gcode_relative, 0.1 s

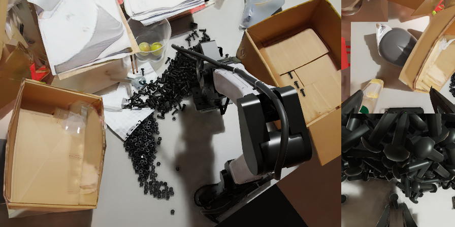R 229 -305 14, 8 -3 -100, -34 -94 0, 15. L 269 274 304, 43 -2 -90, -1 -100 2, 92. Camera -14 -18 932, 29 -19 -94, -55 -84 0

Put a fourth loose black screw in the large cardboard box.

T1 G91 G1 X1.0 Y-0.1 Z0.0 A0.5 B0.0 C0.0 S7.2
T2 G91 G1 X0.0 Y0.0 Z0.0 A0.0 B0.0 C0.0 S91.8
